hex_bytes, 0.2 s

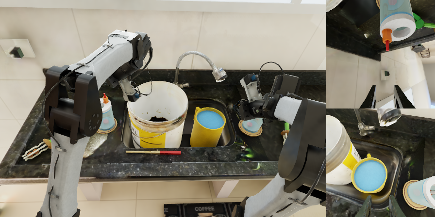R 301 516 526, -26 64 72, 95 2 32, 27. L -188 459 590, -62 69 37, -53 -2 -85, 28. Camera 702, 3 71 70, 100 -4 0

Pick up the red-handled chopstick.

7B46CC84D8FB818733A608027FB7FE800800800B1C
